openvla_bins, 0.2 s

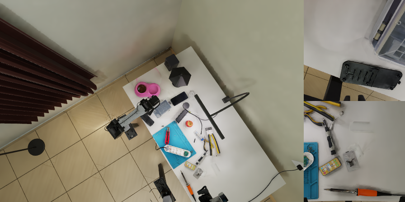R 357 582 977, 40 -14 91, 53 84 -11, 95. L -41 73 1253, -3 18 98, 86 51 -7, 10. Camera 1360, -1 -14 -99

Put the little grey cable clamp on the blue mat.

128 128 128 128 128 128 255 120 106 131 127 126 119 25
